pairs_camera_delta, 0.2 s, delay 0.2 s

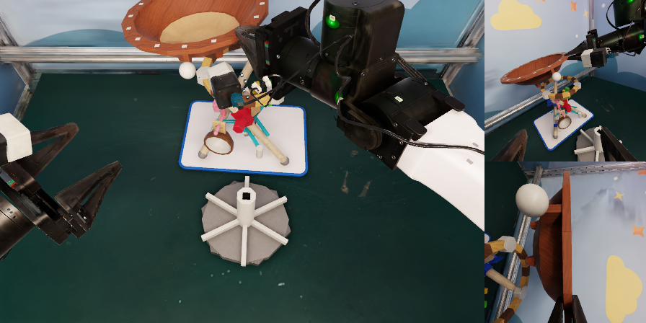R 5 -176 499, -66 -51 55, -12 -66 -75, 7. L -178 -11 406, 63 -64 44, 77 58 -25, 75. Camera 703, 1 -54 -84

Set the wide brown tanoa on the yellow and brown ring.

R: position x=+59 y=+4 z=+6 rotation rx=+0.7 ry=-1.6 rz=-1.5 grip=-7 | L: grip=-1
